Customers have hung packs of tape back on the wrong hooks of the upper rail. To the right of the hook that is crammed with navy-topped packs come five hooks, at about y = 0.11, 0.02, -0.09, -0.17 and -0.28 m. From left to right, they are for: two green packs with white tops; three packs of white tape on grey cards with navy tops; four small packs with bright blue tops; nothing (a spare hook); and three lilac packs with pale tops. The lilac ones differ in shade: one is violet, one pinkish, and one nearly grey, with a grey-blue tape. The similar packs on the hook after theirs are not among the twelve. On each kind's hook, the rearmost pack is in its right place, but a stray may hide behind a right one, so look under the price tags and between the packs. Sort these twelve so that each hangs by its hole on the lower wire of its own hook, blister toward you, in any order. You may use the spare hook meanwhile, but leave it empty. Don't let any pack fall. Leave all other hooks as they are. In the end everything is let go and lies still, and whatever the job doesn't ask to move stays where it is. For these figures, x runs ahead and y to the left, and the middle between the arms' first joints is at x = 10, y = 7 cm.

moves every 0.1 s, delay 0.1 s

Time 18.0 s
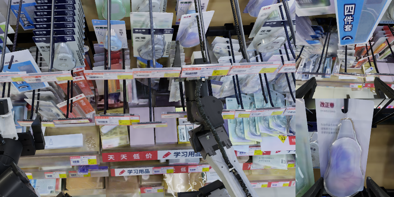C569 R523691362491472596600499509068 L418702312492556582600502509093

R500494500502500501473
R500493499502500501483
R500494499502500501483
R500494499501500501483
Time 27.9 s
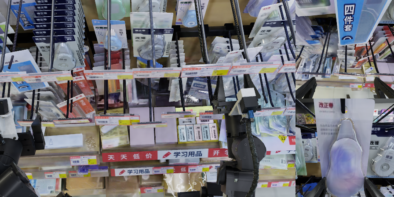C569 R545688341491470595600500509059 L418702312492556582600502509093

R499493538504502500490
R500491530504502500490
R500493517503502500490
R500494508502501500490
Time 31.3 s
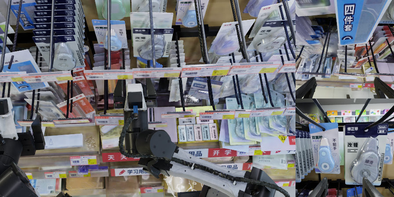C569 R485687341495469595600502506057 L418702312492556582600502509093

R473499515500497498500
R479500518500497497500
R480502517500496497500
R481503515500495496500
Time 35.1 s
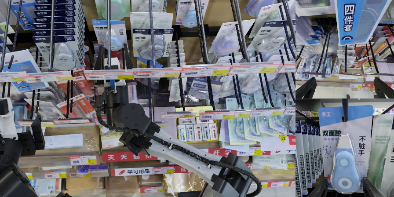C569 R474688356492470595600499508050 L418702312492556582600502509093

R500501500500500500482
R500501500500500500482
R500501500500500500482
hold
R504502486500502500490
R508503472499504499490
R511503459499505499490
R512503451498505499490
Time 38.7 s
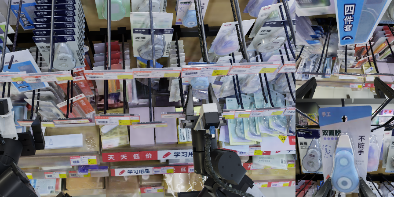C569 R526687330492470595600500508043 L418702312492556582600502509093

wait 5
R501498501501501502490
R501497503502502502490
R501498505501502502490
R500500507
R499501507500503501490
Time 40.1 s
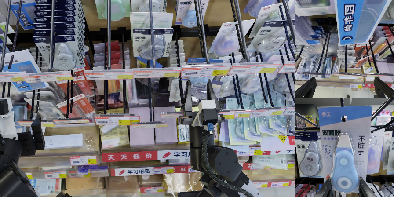C569 R525686332495468595600502505043 L418702312492556582600502509093

R500502508500503500490
R501502506
R501502503499502499490
hold
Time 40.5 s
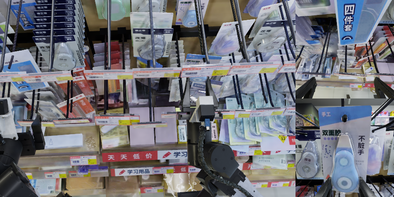C569 R524686334497468595600501503043 L418702312492556582600502509093

hold
R501501501
R501501501
R501501501
R502501501
R502501501
R502501501
R502501501
R502501501
hold
R495506513499496500490
R490511525498491499490
R490505536500489500490
R489497539502488502490
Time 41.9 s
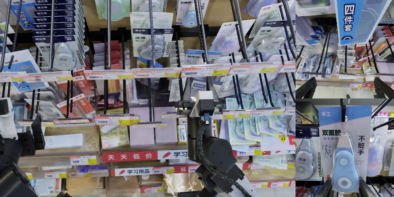C569 R525688339498469595600499502043 L418702312492556582600502509093

R491492534502489503490
R493492529502491503490
R495493517502494503490
R497495509502497502490
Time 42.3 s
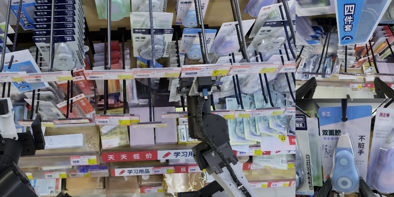C569 R524689353493470595600499507043 L418702312492556582600502509093

R497497503501497502514
R498498500500498501514
R498498500500498501512
R499498499
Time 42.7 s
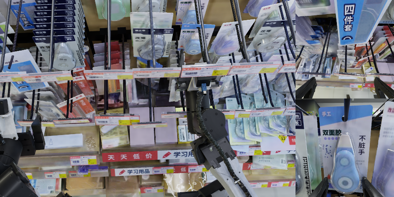C569 R523689354493470595600499507055 L418702312492556582600502509093

R499498499
R499497499
R502505488498501500500
R505514477496505498500
R495512470497503499500
R484509470499500499500
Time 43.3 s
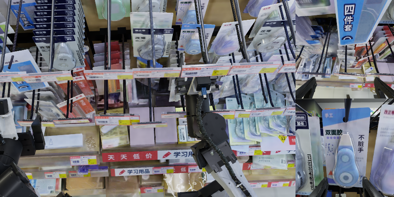C569 R522689348492470595600499508056 L418702312492556582600502509093

R472505481499503501517
R468502489500507502517
R466501495500510503509
R471500502501510502500
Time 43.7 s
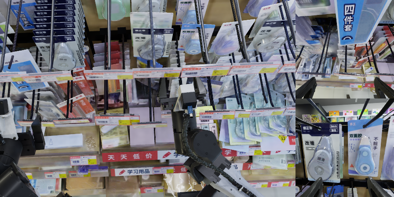C569 R511689342489470595599500512072 L418702312492556582600502509093

R481494503502507504500
R487490504503504504500
R492483500504501506500
R493486499503500505500
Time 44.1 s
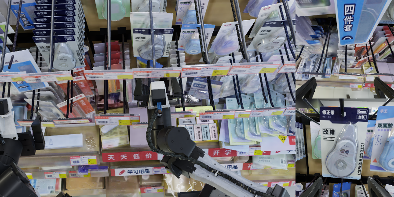C569 R500693344493471596600497507072 L418702312492556582600502509093

R494492503501499503500
R496496507
R498497509500498501500
R497498509
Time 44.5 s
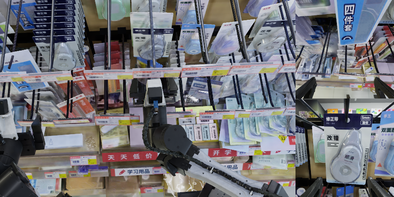C569 R497691346493470595600499507072 L418702312492556582600502509093

R496499509500496500500
R493499508500496499500
R495499507500497499500
R497499506500498500500
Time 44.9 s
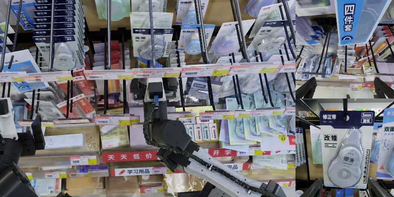C569 R497691348493470595600499507072 L418702312492556582600502509093

R499499504
R498498502
R497498501
R497498501
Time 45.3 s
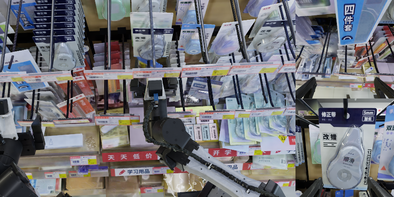C569 R498691349493470595600499507072 L418702312492556582600502509093

R497498501
R497498501
R498499500
hold
hold
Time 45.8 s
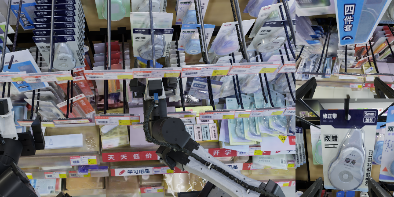C569 R497691349492470595600499509072 L418702312492556582600502509093

hold
hold
R501499504
R501499507
R501498509
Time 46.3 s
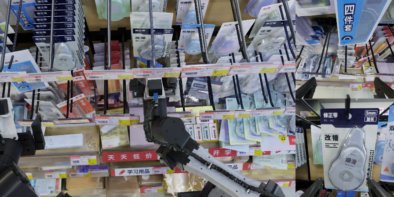C569 R497691350491470595600499509072 L418702312492556582600502509093

R499499509
R498500506
R500500505
R502499504
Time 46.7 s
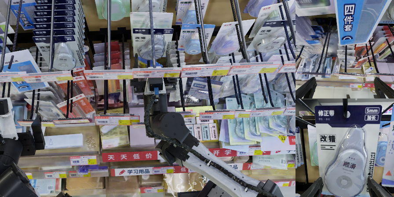C569 R497691352492470595600499509072 L418702312492556582600502509093

R502498503500500500461
R501499502500500500461
R500499500500500500479
R500499500500500500484
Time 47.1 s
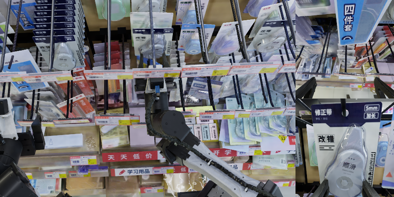C569 R498691353491471595600499509051 L418702312492556582600502509093

R500499500500500500484
R500499500500500500484
R504501487500503500490
R507504474499505499490
R509504461499506499490
R512503454499506499490
R512500459499506499490
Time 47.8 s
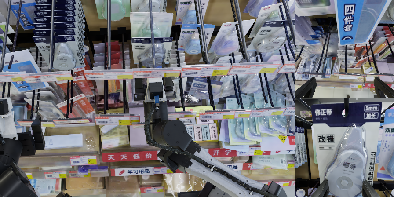C569 R498690343491471595600499509051 L418702312492556582600502509093

R511497465499506499490
R510499470499505499490
R509501472499504499490
R516506479498502496490
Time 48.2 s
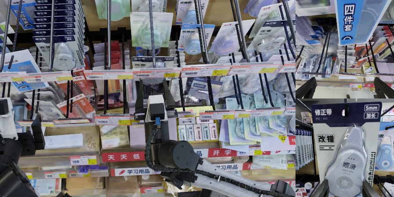C569 R498688334491471595600499509051 L418702312492556582600502509093

R522511486498500493490
R534514494497498494490
R539516500496495494490
R531517504496493494490
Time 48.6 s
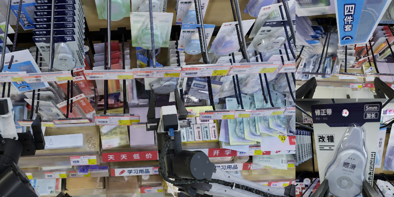C569 R510688329491471595600498509051 L418702312492556582600502509093

R524517503496491495490
R519515501496489496490
R519513502495489497490
R511509500496490498490
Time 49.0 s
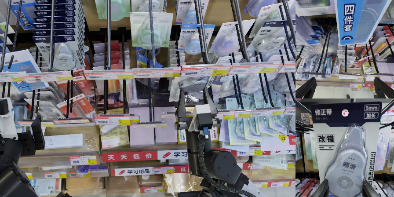C569 R523688330490471595599499510051 L418702312492556582600502509093

R514502497498489501490
R517501497499488502490
R516501497499491502490
R513496494501490502490
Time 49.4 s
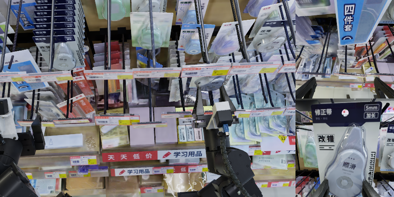C569 R534689331491472596600499510051 L418702312492556582600502509093

R503495494502488501490
R507496497502492501490
R503493496503493501490
R500490496505493500490
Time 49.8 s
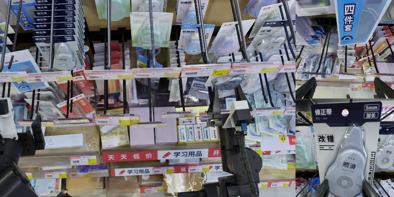C569 R542688332490472596599501510051 L418702312492556582600502509093

R503489497505496500490
R505488498505499500490
R503488498506499500490
R503487499506499500490
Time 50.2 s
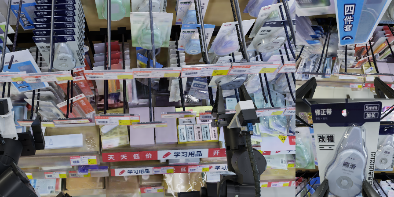C569 R543688332488472595599501512051 L418702312492556582600502509093

R505490501505501500490
R505493503503503500490
R505495504502504500490
R505494503502504500490
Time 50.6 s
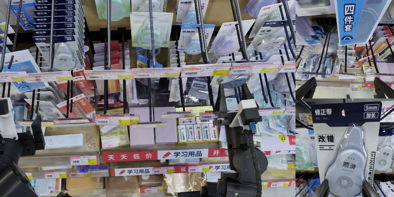C569 R545687332489472595599501512051 L418702312492556582600502509093

R506493501503504499490
R505493499503504499490
R504493499503504499490
R504493499503503499490
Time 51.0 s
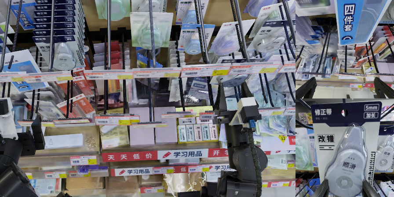C569 R545688333489472595599501512051 L418702312492556582600502509093

R505493499503503499490
R504494499503503499490
R503494499503503499490
R502494499503502499490
